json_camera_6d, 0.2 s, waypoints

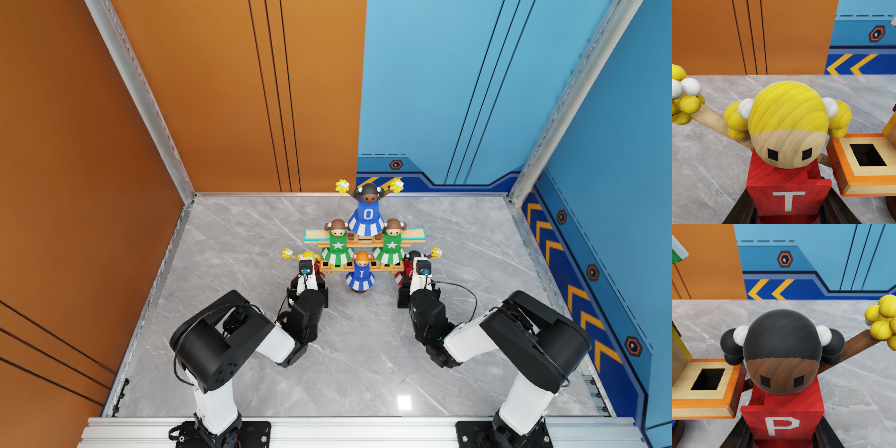R 206 137 928, 0 -58 81, 100 0 0, 40. L -71 135 926, 0 -59 80, 100 0 0, 40. Camera 883, 0 -64 -77
{"right": {"position": [0.206, 0.137, 0.928], "rotation": [0.002, -0.812, -0.584, 1.000, 0.003, 0.000], "gripper": 0.040}, "left": {"position": [-0.071, 0.135, 0.926], "rotation": [-0.001, -0.804, -0.595, 1.000, -0.002, 0.001], "gripper": 0.040}}

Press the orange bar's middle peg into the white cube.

{"right": {"position": [0.206, 0.138, 0.928], "rotation": [0.002, -0.812, -0.584, 1.000, 0.003, 0.000], "gripper": 0.054}, "left": {"position": [-0.076, 0.136, 0.925], "rotation": [0.003, -0.806, -0.591, 1.000, -0.006, 0.013], "gripper": 0.055}}
